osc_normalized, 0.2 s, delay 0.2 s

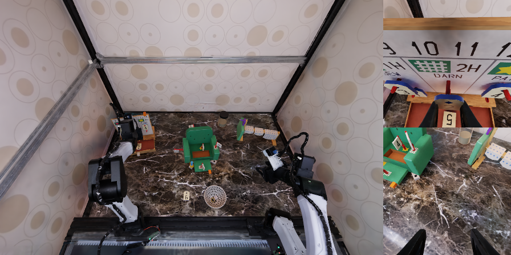R 222 -281 177, 66 34 -67, 47 -88 1, 55. L 468 393 134, 78 22 -58, 25 -97 -4, 29. Camera -123 63 884, 64 -1 -77, -1 -100 1

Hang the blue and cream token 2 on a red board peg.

[0.000, 0.000, 0.000, 0.000, 0.000, 0.000, -0.15, 0.000, 0.004, -0.002, 0.000, 0.000, 0.000, 1.00]
